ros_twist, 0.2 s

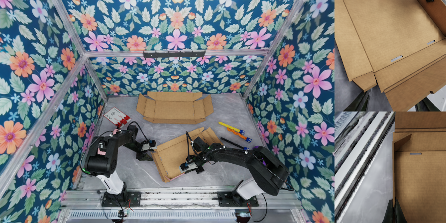R 131 -46 35, -30 60 -75, 90 44 0, 3. L 234 161 26, -15 -70 -70, -98 4 17, 61. Camera -107 50 910, 61 1 -79, 0 -100 -2

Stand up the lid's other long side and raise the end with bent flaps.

right_twist: {linear: {x: 0.003, y: 0.000, z: 0.000}, angular: {x: 0.00, y: 0.00, z: -0.02}}
right_gripper: {position: 0.000}
left_twist: {linear: {x: 0.032, y: -0.003, z: -0.028}, angular: {x: 0.00, y: -0.25, z: 0.04}}
left_gripper: {position: 0.068}
